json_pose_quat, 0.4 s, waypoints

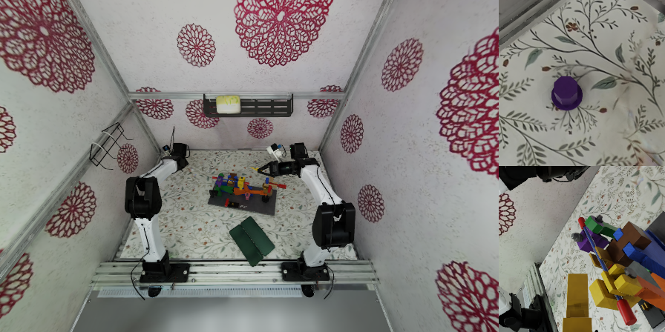R 360 -117 273, 14 93 -33, 53 -35 -77, 14. L 535 368 113, 52 49 -70, 69 -72 1, 53. Camera -118 -61 887, 64 -1 -77, -1 -100 0
{"right": {"position": [0.360, -0.117, 0.273], "rotation": [0.538, -0.794, -0.188, -0.213], "gripper": 0.014}, "left": {"position": [0.535, 0.368, 0.113], "rotation": [0.140, -0.854, -0.345, -0.364], "gripper": 0.053}}

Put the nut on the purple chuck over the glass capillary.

{"right": {"rotation": [0.539, -0.793, -0.189, -0.213], "gripper": 0.000}, "left": {"position": [0.543, 0.383, 0.092], "rotation": [0.159, -0.845, -0.378, -0.345]}}
